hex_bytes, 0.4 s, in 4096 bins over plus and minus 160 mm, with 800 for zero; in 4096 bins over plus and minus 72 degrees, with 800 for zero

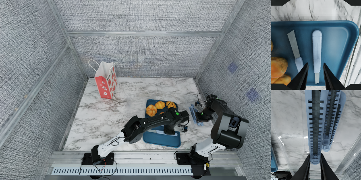R 475 823 374, 0 100 0, 100 0 8, 24. L 225 829 301, 3 100 1, -16 2 -99, 39. Camera 876, 0 77 63, 100 0 0

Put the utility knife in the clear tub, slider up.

7B17D18508177DF805FFF7EE8068027FE7FB802985
